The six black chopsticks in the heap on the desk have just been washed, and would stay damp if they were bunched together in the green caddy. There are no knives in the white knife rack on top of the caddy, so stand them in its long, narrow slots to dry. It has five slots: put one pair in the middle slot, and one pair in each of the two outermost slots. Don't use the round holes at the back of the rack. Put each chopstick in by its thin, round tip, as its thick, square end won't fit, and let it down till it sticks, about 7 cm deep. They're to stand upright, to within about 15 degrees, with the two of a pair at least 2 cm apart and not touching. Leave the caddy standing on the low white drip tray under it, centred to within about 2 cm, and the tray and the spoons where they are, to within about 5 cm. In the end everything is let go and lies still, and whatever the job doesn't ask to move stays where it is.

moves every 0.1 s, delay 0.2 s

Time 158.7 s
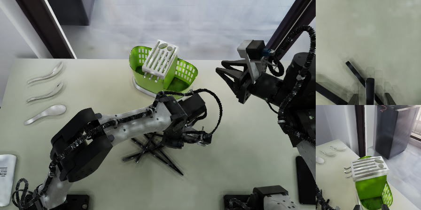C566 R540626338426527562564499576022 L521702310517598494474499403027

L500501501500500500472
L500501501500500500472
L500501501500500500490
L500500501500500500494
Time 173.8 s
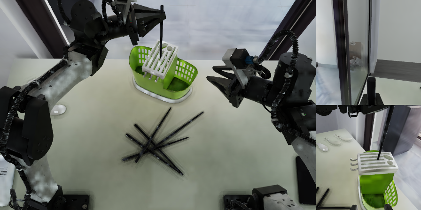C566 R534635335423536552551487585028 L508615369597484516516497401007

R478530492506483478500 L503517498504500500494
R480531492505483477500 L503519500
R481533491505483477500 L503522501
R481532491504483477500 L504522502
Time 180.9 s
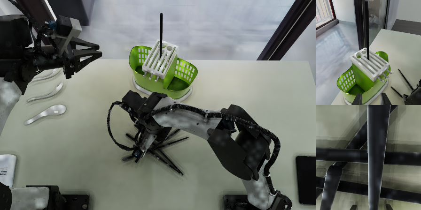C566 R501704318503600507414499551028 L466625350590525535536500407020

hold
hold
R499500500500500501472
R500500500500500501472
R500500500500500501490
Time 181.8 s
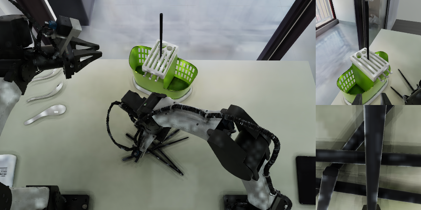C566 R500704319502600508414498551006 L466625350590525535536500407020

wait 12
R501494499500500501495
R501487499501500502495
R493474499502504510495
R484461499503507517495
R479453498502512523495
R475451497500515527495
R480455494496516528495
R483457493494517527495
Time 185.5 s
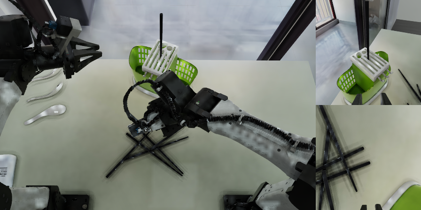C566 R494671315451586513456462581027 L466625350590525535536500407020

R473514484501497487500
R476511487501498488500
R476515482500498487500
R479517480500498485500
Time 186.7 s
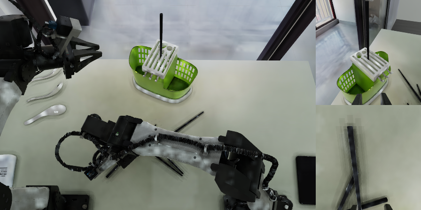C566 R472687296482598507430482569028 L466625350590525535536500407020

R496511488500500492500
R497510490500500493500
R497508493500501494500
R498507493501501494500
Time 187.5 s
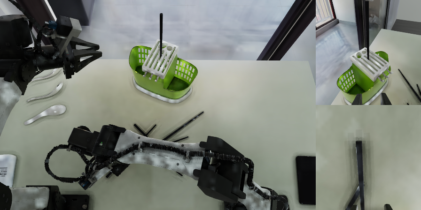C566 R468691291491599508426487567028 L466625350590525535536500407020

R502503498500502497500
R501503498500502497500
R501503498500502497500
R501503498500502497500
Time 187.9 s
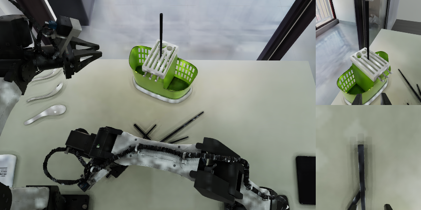C566 R468691291492599508426488567028 L466625350590525535536500407020

R501503498
R501502499
hold
hold
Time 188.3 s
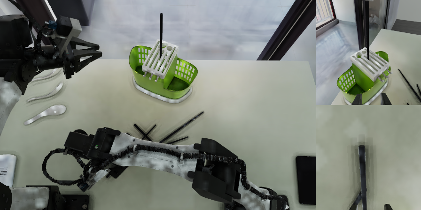C566 R469692290494599508427490568028 L466625350590525535536500407020

hold
hold
hold
R501505500
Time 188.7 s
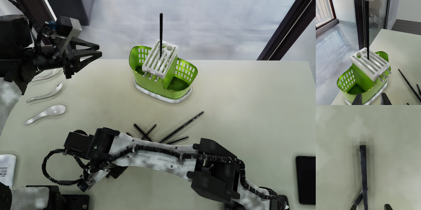C566 R469692291495600508427491568028 L466625350590525535536500407020

R504514500499500497500
R505518500499500496500
R505517500499500497500
R504512500
R503506500
R503505501
R503505501
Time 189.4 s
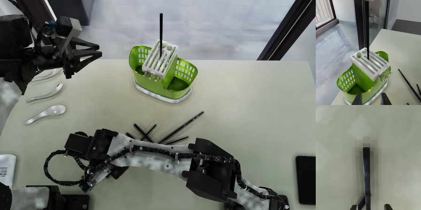C566 R470695290498600508427493568028 L466625350590525535536500407020

R501503501
R499500501
R497497502
R499497501
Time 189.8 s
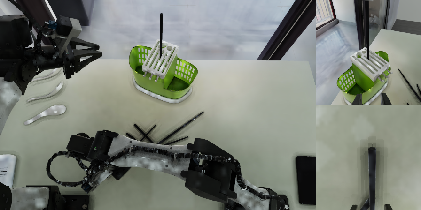C566 R471697290499600507427494568028 L466625350590525535536500407020

R499496501
R499496500
R500496500
R500496500
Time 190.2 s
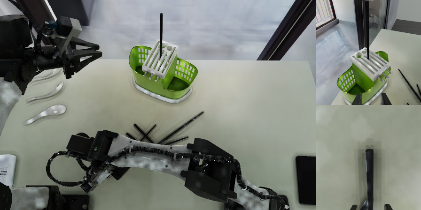C566 R470697290498600507427494568028 L466625350590525535536500407020

R500497500
R500497500
R500503500500500499500
R500509500499500498500
R500513500499500497500
R500517500499500496500
R500520500499500495500
R500522500499500495500
R500523500499500495500
R499518500499500496500
R498517501499500496500
R497518501499500496500
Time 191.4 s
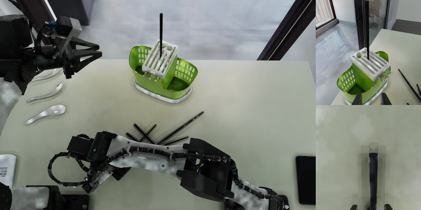C566 R471701290501600507427496568028 L466625350590525535536500407020

R498517501499500497500
R499515500499500497500
R500513500499500497500
R500512500499500497500
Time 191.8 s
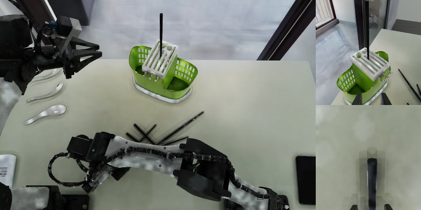C566 R470702290502600506427497568028 L466625350590525535536500407020

R500512500499500497500
R500512500499500497500
R500511500
R500506500
hold
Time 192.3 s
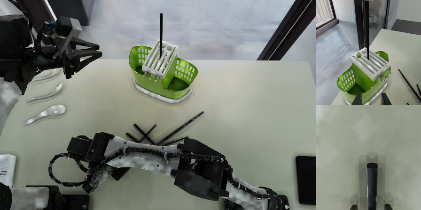C566 R470705290504600506427499568028 L466625350590525535536500407020

R501502499
R502502499
R502502499
R502502500
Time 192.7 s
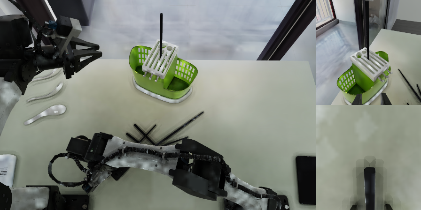C566 R470705290504600506427499568028 L466625350590525535536500407020

R502502499
R502502500
R502502499
R502502500
R502502499
R502502500500500499473
R502502499500499499473
R500501500500500500489
R499501500500500500495
R499501501500500500495
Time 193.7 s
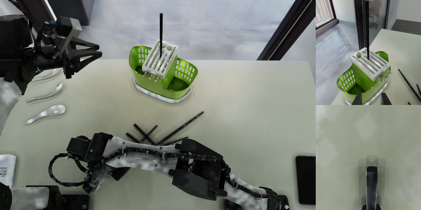C566 R471705290505600505427500568007 L466625350590525535536500407020

R499501500500500500495
hold
hold
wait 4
R499495501501500502495
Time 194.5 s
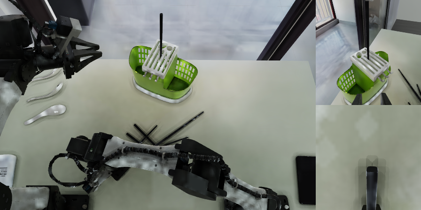C566 R471705290505600505427500568007 L466625350590525535536500407020

R499488501501500503495
R488474500501502511495
R477461499500504519495
R478444503500508526495
R480427506499511532495
R484430504498509527495
R487423511498510530495
R493424514497512530495
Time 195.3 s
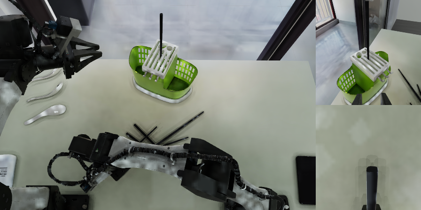C566 R468696290490599506431489572007 L466625350590525535536500407020

R502420516496513531495
R498429512497510527495
R495425512498510530495
R498424511498510531495
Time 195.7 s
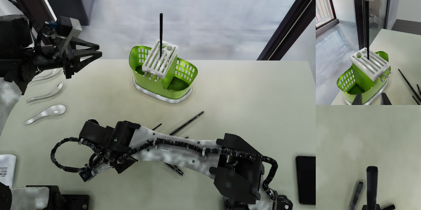C566 R470683295473596507443478579007 L466625350590525535536500407020

R505418514497511533495
R501426513498508529495
R500422514499508531495
R502422513499508532495
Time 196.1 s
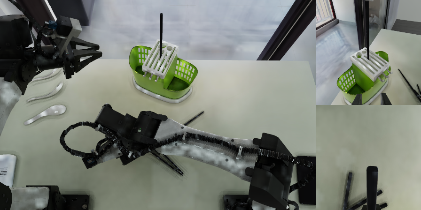C566 R473669299456589509456470585007 L466625350590525535536500407020

R508417515499509534495
R505425512500507529495
R504420513501507531495
R506420514500507532495
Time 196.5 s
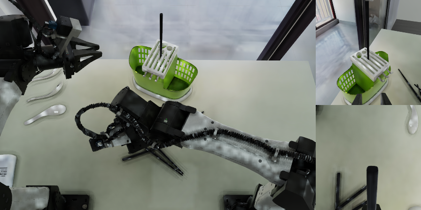C566 R475656305441580513471464588007 L466625350590525535536500407020

R512414518500509535495
R509423513501507530495
R509419512503506532495
R511418512502506533495
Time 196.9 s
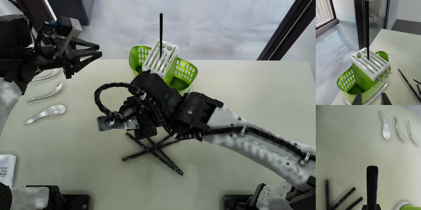C566 R478644311429568519487461591007 L466625350590525535536500407020

R511429510502505528495
R514421513503507530495
R515416513504507533495
R514425509505505529495
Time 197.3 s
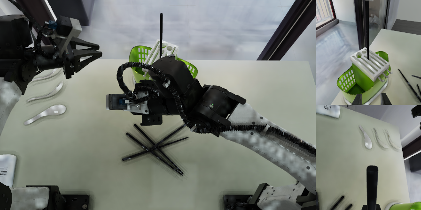C566 R480634316421556524501462592007 L466625350590525535536500407020

R519421512505506531495
R520417513505507532495
R518427508505505528495
R521422511506506530495
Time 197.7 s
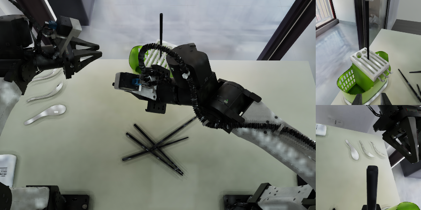C566 R483624324415542532517465592007 L466625350590525535536500407020

R524420512506507532495
R522428507506505527495
R525425510506507529495
R527422511506507531495
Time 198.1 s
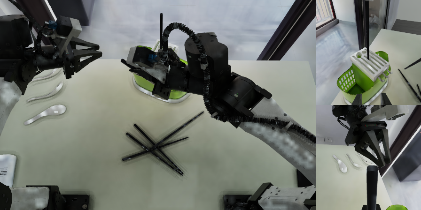C566 R488615333413528541532471590007 L466625350590525535536500407020

R525428506508506527495
R527430509507507527495
R527432510506507528495
R526437508506506526495
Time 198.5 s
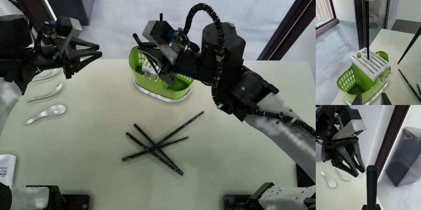C566 R491607340414516548545479587007 L466625350590525535536500407020

R527442515505508526495
R526448520503509527495
R522454516504508523495
R519470518503508517495
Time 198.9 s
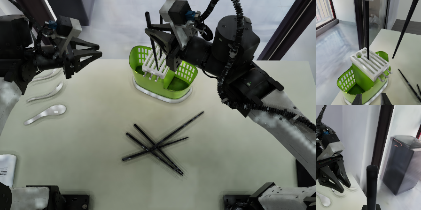C566 R496599347416502555554490583007 L466625350590525535536500407020

R516479515503506512495
R516483515503506510495
R515485514504506508495
R514481509505505508495
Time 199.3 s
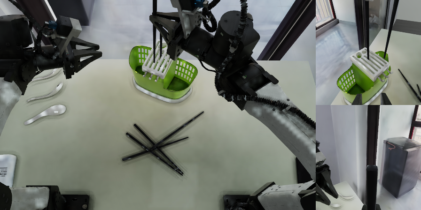C566 R498601355420500560560498580007 L466625350590525535536500407020

R512479504506503507495
R511477500507502507495
R510477498507502507495
R509477497507502506495
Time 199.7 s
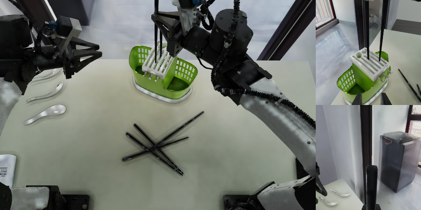C566 R499606359422503562563501578007 L466625350590525535536500407020

R509478497507502506495
R509479497507502506495
R509479497507502506495
R509476496507502506495
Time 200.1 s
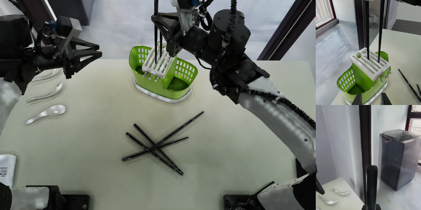C566 R498608360422504563563502578007 L466625350590525535536500407020

R510473496508502507495
R510471495508501507495
R510470494508501507495
R510470494508501507495
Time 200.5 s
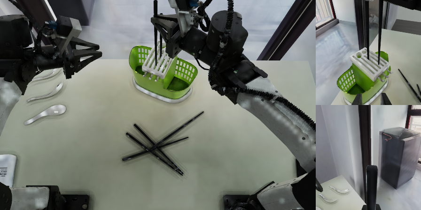C566 R498609361422505563563502578007 L466625350590525535536500407020

R510470494508501507495
R509471494508501506495
R508473493507501506495
R506475492507500505495
R505479492505500503495
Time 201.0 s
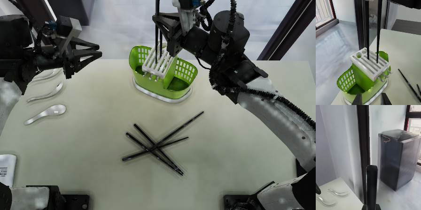C566 R499607361423501564564502577007 L466625350590525535536500407020

R503486495504500502495
R501495498
hold
R499504501
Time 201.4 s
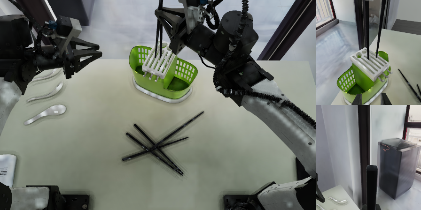C566 R501601359423495563564500577007 L466625350590525535536500407020

R499504501
R499504501
R499504501
R499504501
R499504501
R499504501
R499504501
R499504501
R500510501
R500515501
R501517501
R501509500
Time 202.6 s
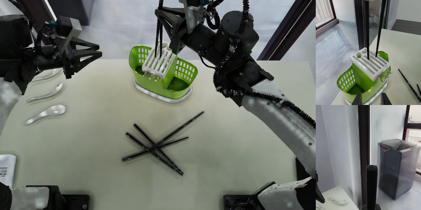C566 R501604359423496564564501577007 L466625350590525535536500407020

R502501500
R502499499503500502495
R502501499503500502495
R502503499503500501495
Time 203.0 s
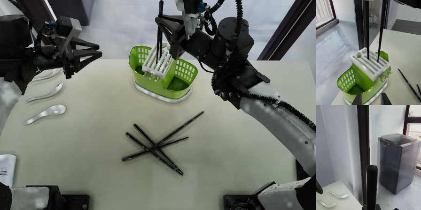C566 R501608360423498564564502577007 L466625350590525535536500407020

R502502499503500502495
R502498499503500502495
R502495498504500502495
R501494499503500501495
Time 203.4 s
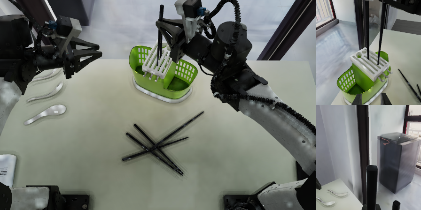C566 R501611360423499564564502577007 L466625350590525535536500407020

R501494499
R501494499
R501494499
R501494499
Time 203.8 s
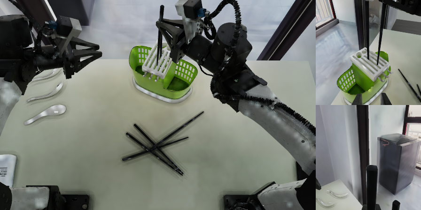C566 R501611360423498564564502577007 L466625350590525535536500407020

R501495499
R501495498
R501496499
R501498499
R501498499
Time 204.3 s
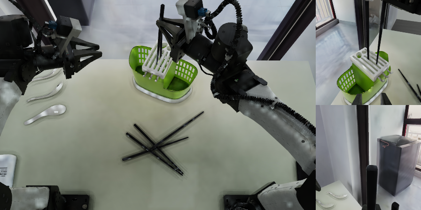C566 R501610360423497564564501577007 L466625350590525535536500407020

R500498498
R500499498
hold
hold
hold
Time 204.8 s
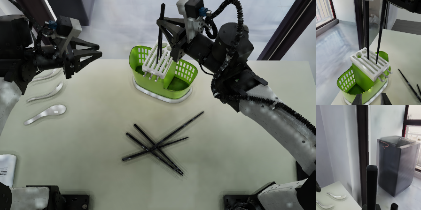C566 R502609360423496564564501577007 L466625350590525535536500407020

R499502500
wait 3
R499504500
R499507500
R499510500
R499510500
R499509500
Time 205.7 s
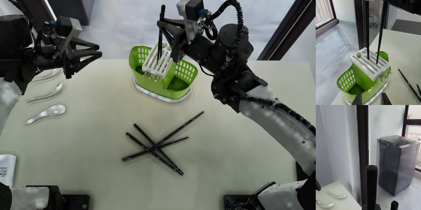C566 R502611359423496564564501577007 L466625350590525535536500407020

R498512501
R497515502
R496518502
R496517503
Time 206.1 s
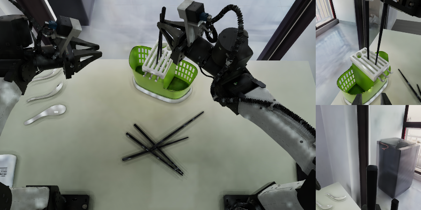C566 R502612359423494564564500577007 L466625350590525535536500407020

R496514503
R496512503
R496511503
R496512503
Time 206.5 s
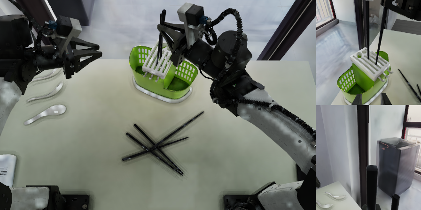C566 R502613359423494564564500577007 L466625350590525535536500407020

R496511503
R497511504
R497510504
R498509503
R499505501
hold
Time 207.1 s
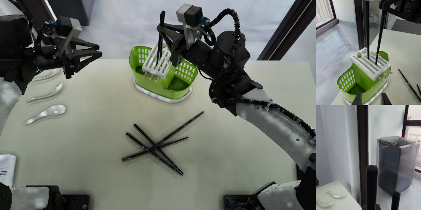C566 R502615360423496564564500577007 L466625350590525535536500407020

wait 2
R496509504498500498495 L503506498494495501507
R493517507496500497495 L506513495488489501507
R492525508495500496495 L507519492483484501505
R493527507496500496495 L509518489482481501500
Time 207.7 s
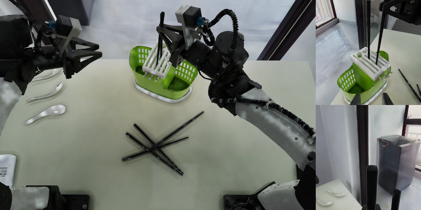C566 R501618361423497564564501577007 L466627350589527537539495408026

R496525503498500498495 L507512492484480501500
R498524500 L505512494484478501500
R499521499 L504515495484477501500
R499517499 L504518495483477501500
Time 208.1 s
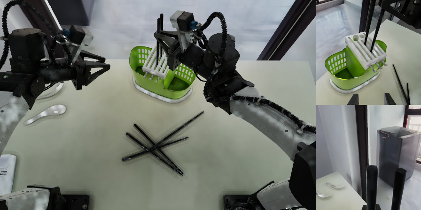C566 R500627362423503564564502577007 L470635346582538542553477418027

R498519499 L503518495483477501500
R498522500 L502518495483476501500
R498521501497500498495 L501521492483476502500
R497521502496500497495 L501523490482476502500
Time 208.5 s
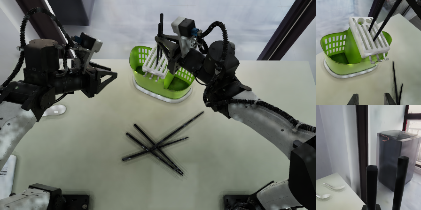C566 R501627361423498564564500577007 L473642343573549548567464435027

R497517502495500496495 L500524489481475502500
R497512502495500496495 L499525489481475501500
R497510502495500496516 L499526488481475501500
R497509502494500496516 L499527487481475502500
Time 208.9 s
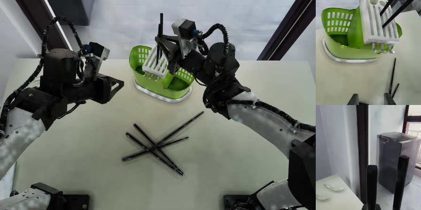C566 R501627361423497564564500577007 L477650339562561550578455457027

R500507499495500497512 L499527487481475502500
R504500497497500498500 L499530487481475502500
R514494488 L499533487480475503500
R524491480 L500536486480475504500
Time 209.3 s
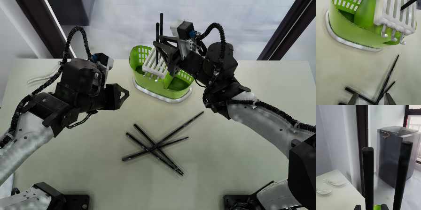C566 R501631361423502564564502577021 L479657334553570548584450481027

R533486470499502498500 L500534485481476504500
R540478468499503496500 L499530486482477504500
R534478473499503496500 L497523490486480503500
R533486473496504495500 L497521490487481503500
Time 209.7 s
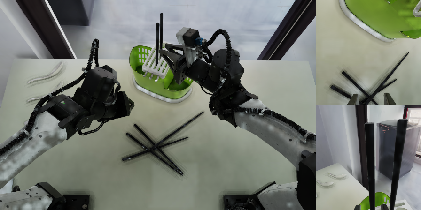C566 R508631354425507566566502575021 L481667329542581541587451508027

R534497473493504493500 L500520489488481503500
R532503475492505492500 L501517490489483503500
R535500474493506492500 L501518489489483503500
R536500472494506492500 L501518489488482503500
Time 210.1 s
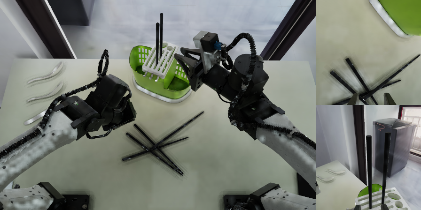C566 R517627347428512568569501573021 L483675324534588534585456528027

R534502475494506493500 L502514491490484503500
R536502474494507493500 L503515489489484504500
R536504473493507493500 L504514489489483504500
R534505474493508493500 L504511491490484503500
